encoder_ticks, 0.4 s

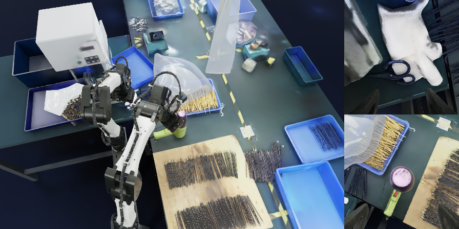R joints 60 112 115 -65 18 30, 283 182 245, 50 23 -84, 42 -91 0, 94. L joints 73 84 49 -50 -1 4, 72 433 63, 2 10 -100, 93 -37 -2, 65. Camera 173 -254 1087, 11 47 -88, 97 -23 0
2726,3318,3356,1306,2255,2389,94,2877,2999,2606,1481,2041,2097,65

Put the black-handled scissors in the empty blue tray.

2726,3318,3356,1306,2255,2389,94,2865,2914,2523,1575,2020,1663,64
